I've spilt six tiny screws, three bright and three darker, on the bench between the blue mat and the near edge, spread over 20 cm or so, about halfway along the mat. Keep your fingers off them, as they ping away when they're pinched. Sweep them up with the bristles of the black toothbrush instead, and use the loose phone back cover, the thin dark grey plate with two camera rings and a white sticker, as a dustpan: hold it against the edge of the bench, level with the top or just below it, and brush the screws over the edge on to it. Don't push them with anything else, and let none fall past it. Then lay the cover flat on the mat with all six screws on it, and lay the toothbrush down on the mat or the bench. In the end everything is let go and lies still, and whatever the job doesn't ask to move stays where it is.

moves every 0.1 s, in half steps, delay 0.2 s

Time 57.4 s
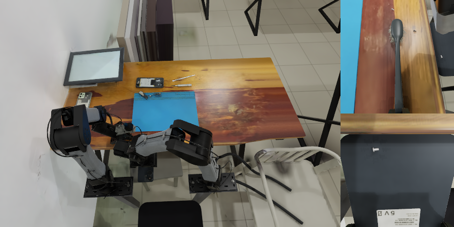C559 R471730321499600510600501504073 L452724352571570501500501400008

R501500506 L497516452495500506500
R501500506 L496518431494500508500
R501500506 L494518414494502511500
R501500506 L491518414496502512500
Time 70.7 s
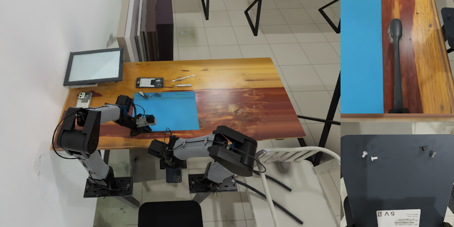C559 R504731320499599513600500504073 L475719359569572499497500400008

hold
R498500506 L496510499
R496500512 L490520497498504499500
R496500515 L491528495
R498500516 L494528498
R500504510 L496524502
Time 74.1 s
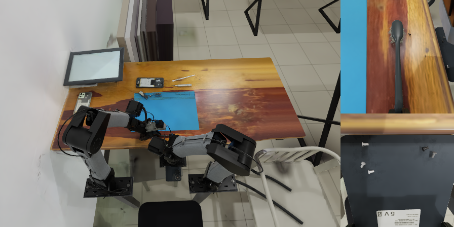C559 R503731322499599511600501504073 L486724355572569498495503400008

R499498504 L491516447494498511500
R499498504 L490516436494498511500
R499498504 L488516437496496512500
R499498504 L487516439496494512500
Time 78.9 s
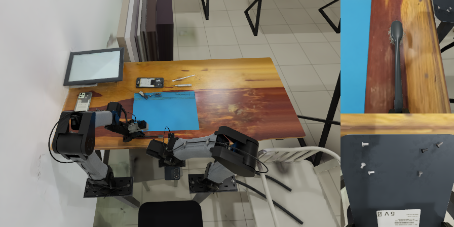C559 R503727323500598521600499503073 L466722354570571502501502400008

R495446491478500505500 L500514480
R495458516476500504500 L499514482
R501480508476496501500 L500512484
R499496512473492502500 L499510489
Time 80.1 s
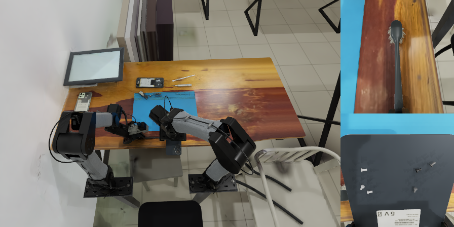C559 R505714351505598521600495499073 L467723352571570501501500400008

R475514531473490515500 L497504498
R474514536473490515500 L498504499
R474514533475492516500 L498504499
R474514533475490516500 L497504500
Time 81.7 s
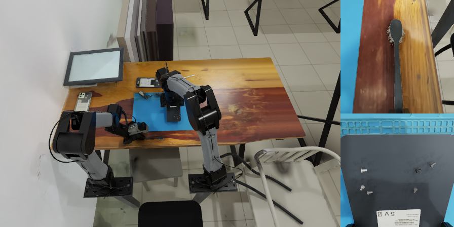C559 R505717394507599512600493502073 L466724352571570501501500400008

R470538461473498522500
R472536458474498520500
R474538459474498520500
R472542458474500520500
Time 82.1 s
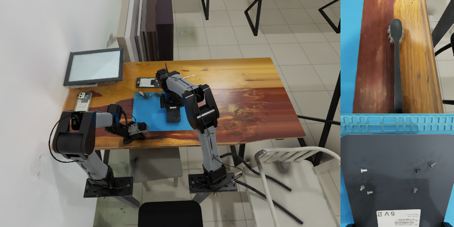C559 R504720394507599510600493503073 L466724352571571501501500400008

R475546455472500519500
R476544453472500519500
R478540450472498519500
R478536450472498519500
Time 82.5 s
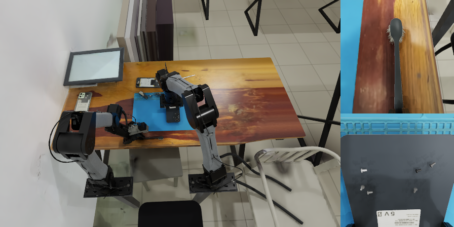C559 R504721395506599511600493503073 L466724352571571501501500400008

R479536445471498518500
R479536445471500518500
R478536447471500518500
R479530453474500517500
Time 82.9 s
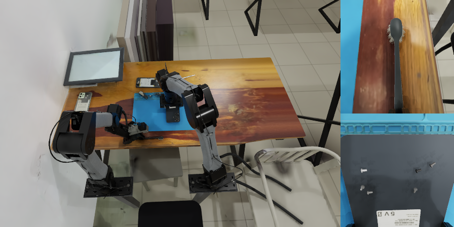C559 R504722395506599510600494503073 L466724352570571501501500400008

R478520463479500517500
R480512474486500514500
R481508482490500513500
R486504489494500508500
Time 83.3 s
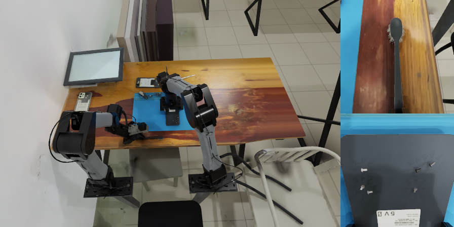C559 R503725391502600502600498503073 L466724352570571501501500400008

R491500493496500505500
R492500497
R495500496
hold
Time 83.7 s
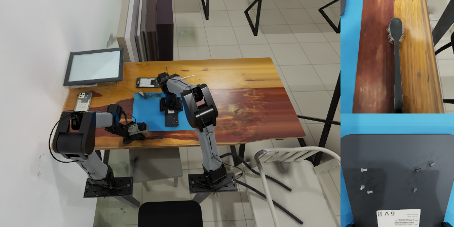C559 R502725390499600500600501503073 L466724352570571501501500400008

hold
R498498499500500500519 L502498501500498500533
R498496499500500500519 L502496501500498500533
R500496503500500500512 L507490498501500493518
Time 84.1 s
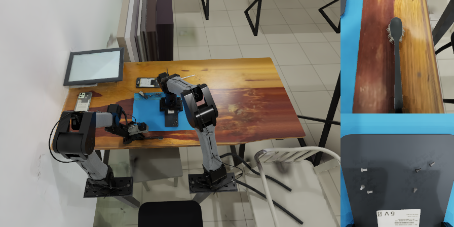C559 R502726389499600499600501503080 L465725352568574501501500400022

R499496504 L507488501501500493500
R499482507 L508476499501500493500
R500466510 L508464499501500493500
R497444513516500500500 L498442503502500494515
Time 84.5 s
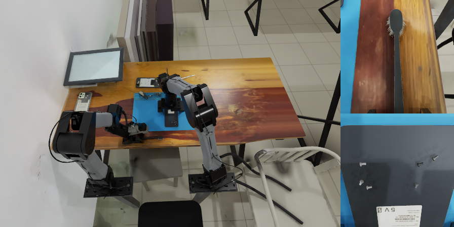C559 R502726388498600496600502503091 L465725351567574501501500400039

R494422523529500502500 L490424513506500492515
R493402525542500502500 L476408527513500493531
R494386518549500503500 L465404531519500492524
R496398515546500500500 L468412531519502492525
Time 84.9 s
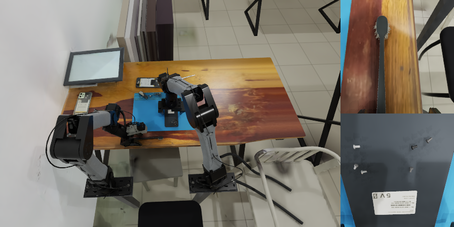C559 R502721386498600499600502503091 L463718348567574496502492400066

R501416511540500498500 L472424529521504493514
R504444514528502497500 L486448527519504492507
R506460512521502496500 L494464523518502494500
R504468514518502496500 L501472518515502494500
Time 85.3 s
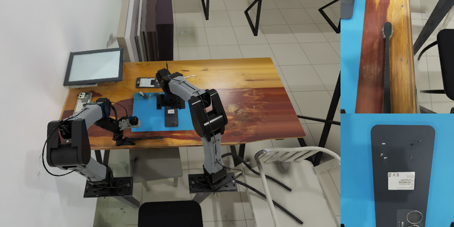C559 R501710387496599514600503505091 L457709349568573497502494400091

R503468512517502498500 L501472518512500494500
R500466513516502500500 L501472518512500494500
R499464514516502500500 L502474520512500494500
R499468512513502500500 L503478515509500495500
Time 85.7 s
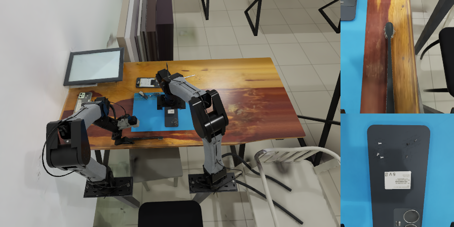C559 R502710387498599516600502504091 L457708350568573498501496400091

R498480509508502499500 L505484509505500494500
R499492507 L505490504502498494500
R499496504 L505494504
R499496504 L502496501
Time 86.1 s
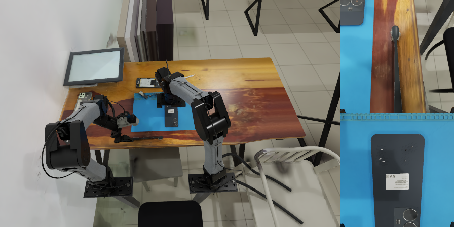C559 R502707388498598521600501503091 L457706352569573501501500400091

R498496503
R498498503
R498498503
R498498503
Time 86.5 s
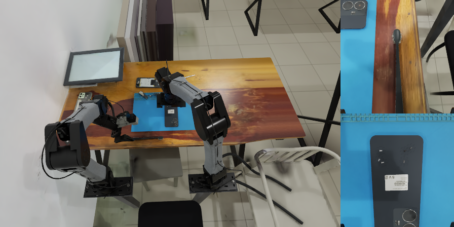C559 R502707388499598521600501503091 L457705352570572502501501400091

R498498503
R498498503
R498498503
R498498503
R498498503
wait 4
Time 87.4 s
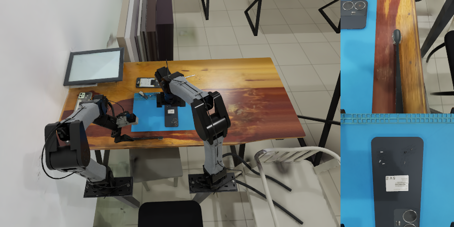C559 R502707388498598522600501503091 L457705352570572502501501400091

hold
hold
hold
hold
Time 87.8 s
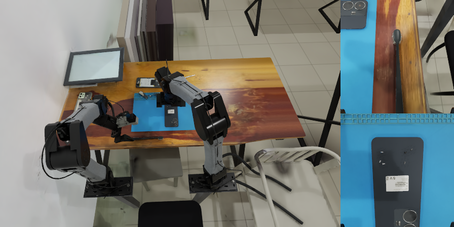C559 R502706388498598522600501503091 L457705352570572502501501400091

hold
hold
hold
hold
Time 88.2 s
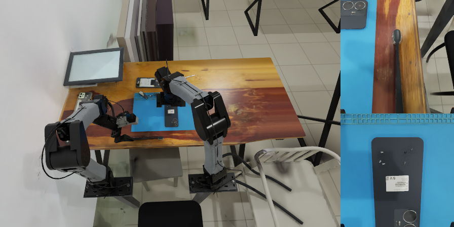C559 R502706388498598522600501503091 L457705352570572502501501400091

done
